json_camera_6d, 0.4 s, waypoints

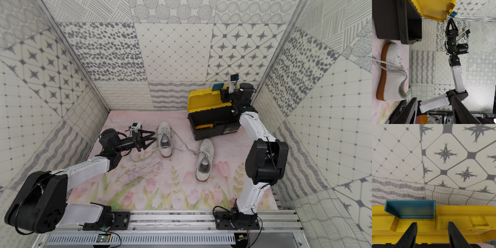R 226 -201 772, -24 -62 74, 97 -18 17, 43. L -167 64 666, 93 -26 25, 2 -66 -75, 47. Camera 800, 1 -63 -78
{"right": {"position": [0.226, -0.201, 0.772], "rotation": [-0.030, -0.761, -0.648, 0.970, -0.179, 0.165], "gripper": 0.043}, "left": {"position": [-0.167, 0.064, 0.666], "rotation": [-0.355, -0.703, 0.616, 0.015, -0.663, -0.749], "gripper": 0.047}}

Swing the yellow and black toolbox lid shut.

{"right": {"position": [0.224, -0.216, 0.781], "rotation": [-0.029, -0.746, -0.666, 0.970, -0.183, 0.162], "gripper": 0.044}, "left": {"position": [-0.167, 0.064, 0.666], "rotation": [-0.362, -0.697, 0.619, 0.020, -0.670, -0.742], "gripper": 0.048}}
